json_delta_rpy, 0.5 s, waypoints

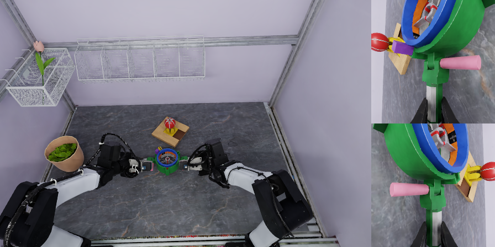R 353 -102 65, 54 51 -67, 77 2 63, 18. L 351 131 68, 55 -49 -67, -77 2 -64, 18. Camera -106 -60 888, 63 -1 -78, -2 -100 -1

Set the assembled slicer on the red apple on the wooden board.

{"right": {"position": {"x": 88.5, "y": -3.0, "z": 100.1}, "rotation": {"roll": 1.7, "pitch": -5.1, "yaw": -2.1}, "grip": 0.00}, "left": {"position": {"x": 93.7, "y": -5.6, "z": 96.2}, "rotation": {"roll": -1.8, "pitch": -4.2, "yaw": -1.7}, "grip": 0.00}}
